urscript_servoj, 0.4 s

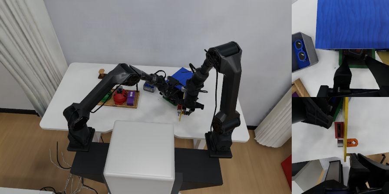R joints 27 108 -31 0 17 41, 201 -200 111, 1 1 -100, -21 -98 -1, 14. L joints -49 152 -102 18 18 -26, 369 -124 44, 36 -32 -88, -65 -76 1, 57. Camera -478 -11 983, 67 3 -74, 5 -100 0
servoj([0.4632, 1.8774, -0.5489, -0.0062, 0.2940, 0.7079]) # right
rq_move(219) # right
servoj([-0.8556, 2.6615, -1.7877, 0.3099, 0.3085, -0.4600]) # left
rq_move(108) # left

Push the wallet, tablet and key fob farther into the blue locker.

rq_move(236) # right
servoj([-0.8421, 2.7231, -1.9056, 0.2438, 0.3873, -0.3864]) # left
rq_move(106) # left
